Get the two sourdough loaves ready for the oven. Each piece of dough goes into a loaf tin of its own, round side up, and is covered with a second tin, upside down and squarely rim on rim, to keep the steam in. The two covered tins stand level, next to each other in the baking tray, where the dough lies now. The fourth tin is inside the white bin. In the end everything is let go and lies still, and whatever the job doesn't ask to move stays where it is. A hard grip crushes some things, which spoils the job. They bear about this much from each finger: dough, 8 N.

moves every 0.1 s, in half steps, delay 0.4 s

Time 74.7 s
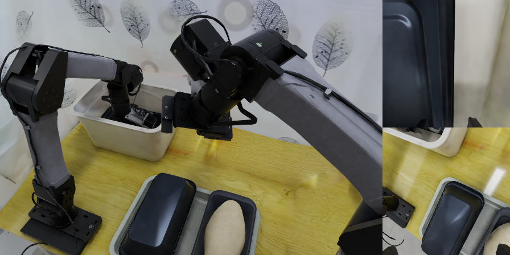C545 R498597342464586536593534513091 L445662403498600496471496404035

L501520502
L500518500496498501491
L500510500498498501491
L501504502498498501482
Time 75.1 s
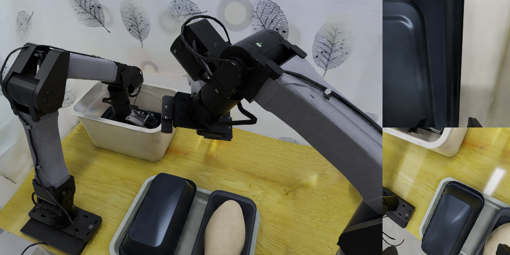C545 R498597342464586536593534513091 L445662404498600498471497404035

L500502500498498501482
L500502500498498501485
L499500498498500501487
L498502494496500501492
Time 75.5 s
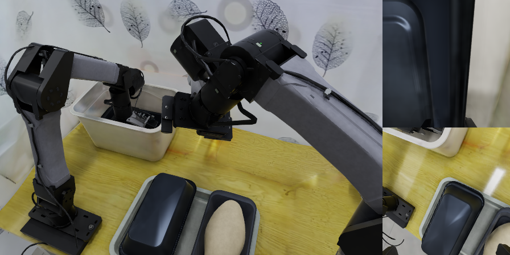C545 R498597342464586536593534513091 L445664404498600496471496404022

L498502494496500501492
L498502494496500501492
L498502494
L504482492
